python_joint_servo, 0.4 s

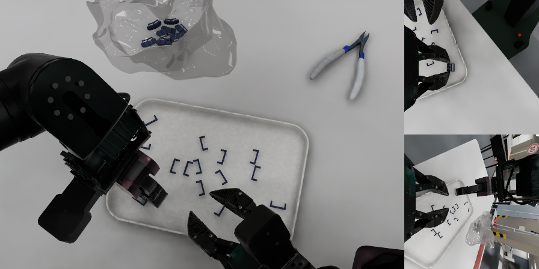R joints -26 -44 77 -119 -45 16 -29, 352 51 69, 61 61 -50, 71 -71 0, 37. L joints -70 38 -89 -86 -67 -65 -42, 391 154 15, 3 -2 -100, 57 82 0, 27. Camera 152 -6 852, 37 8 -92, 3 -100 -7
right.servo_j([-0.453, -0.773, 1.336, -2.071, -0.779, 0.278, -0.508])
right.gripper.move(0.037)
left.servo_j([-1.214, 0.657, -1.558, -1.510, -1.165, -1.143, -0.725])
left.gripper.move(0.027)

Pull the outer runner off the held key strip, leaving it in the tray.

right.servo_j([-0.459, -0.759, 1.333, -2.054, -0.782, 0.280, -0.504])
left.servo_j([-1.229, 0.665, -1.552, -1.486, -0.999, -1.123, -0.843])
left.gripper.move(0.016)
